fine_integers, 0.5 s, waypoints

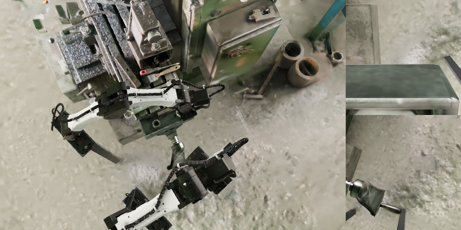R 275 -276 305, 46 1 -89, 0 -100 -2, 94. L 416 -43 0, 12 -5 -99, -35 -94 0, 25. Camera 122 -257 1290, 18 18 -97, 71 -70 0
27548,-27580,30512,-30405,123,-7322,9400,41579,-4294,46,30588,-5561,1983,2504

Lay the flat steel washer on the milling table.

27547,-27580,30517,-30405,122,-7324,9400,41306,-4245,-964,30636,-5570,1692,2427
